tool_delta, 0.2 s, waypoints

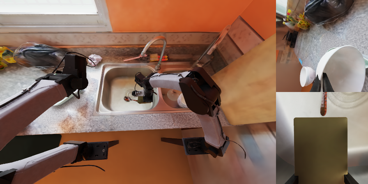R 89 648 263, 8 100 0, 8 -1 100, 57. L -375 387 255, -83 43 36, 54 80 27, 5. Camera 741, 2 90 44, 100 -2 0

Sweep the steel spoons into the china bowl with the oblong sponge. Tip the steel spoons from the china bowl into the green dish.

R504502503501500501459 L494549466483488532495
